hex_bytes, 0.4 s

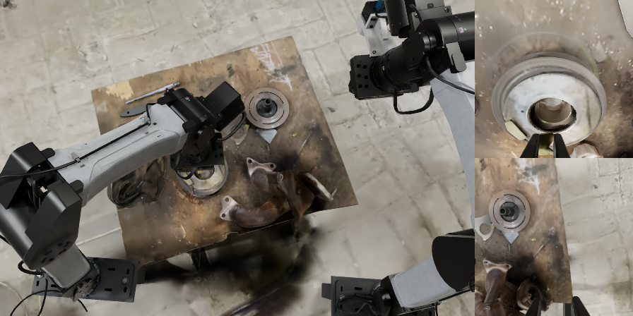R 225 597 318, -13 96 27, 99 9 15, 26. L -69 772 225, 0 100 -2, 99 1 10, 14. Camera 844, 1 96 29, 100 -1 0

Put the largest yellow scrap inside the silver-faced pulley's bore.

800800800800800800BA37F88439097FD803806FFF
